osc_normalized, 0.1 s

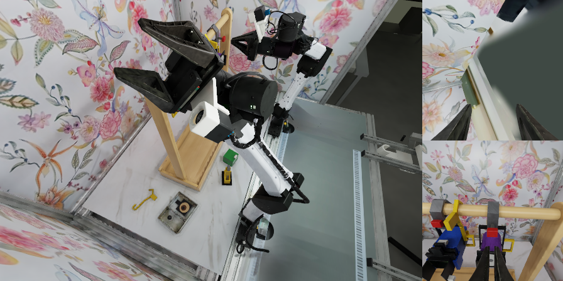R 268 -142 539, 100 -1 -3, 0 -100 4, 7. L 244 358 767, 37 65 66, -54 -42 73, 62. Camera 92 508 883, 22 -52 -83, -92 -38 -1

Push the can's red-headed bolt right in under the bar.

[0.000, 0.000, 0.000, -0.007, 0.000, 0.001, 0.87, -0.002, 0.000, -0.001, 0.000, 0.000, 0.000, -0.31]
